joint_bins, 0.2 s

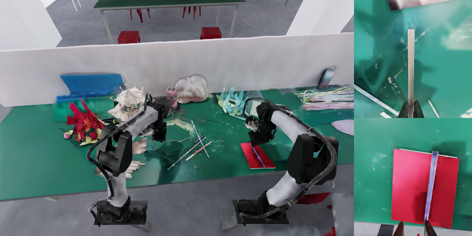R joints -5 99 75 -69 2 -19, 296 -340 90, -4 -2 -100, 25 -97 1, 19. L joints -25 111 91 -70 2 -114, 329 150 91, 0 -2 -100, 100 -2 0, 4. Camera -117 60 825, 63 1 -78, 0 -100 -1

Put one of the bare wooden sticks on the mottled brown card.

144 131 132 134 126 143 54 143 120 117 131 127 129 0
